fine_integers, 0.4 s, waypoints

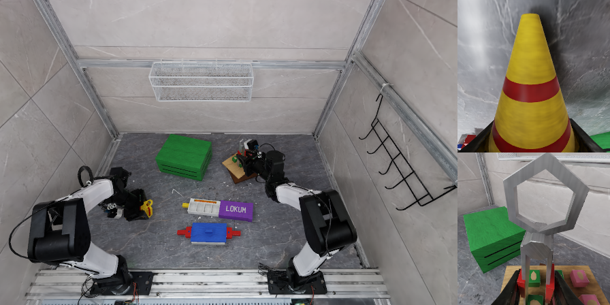R 438 -123 189, 77 61 -19, 62 -78 4, 31. L 262 284 35, 9 -32 -94, 97 26 0, 67. Camera -138 -54 877, 65 -1 -76, -1 -100 1
43784,-12330,18927,-20224,-7461,-16980,3115,26176,28355,3546,17417,22618,-2960,6724

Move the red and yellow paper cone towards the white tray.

43770,-12316,18903,-20232,-7437,-16949,2234,26181,28388,3560,17424,22625,-2929,8848
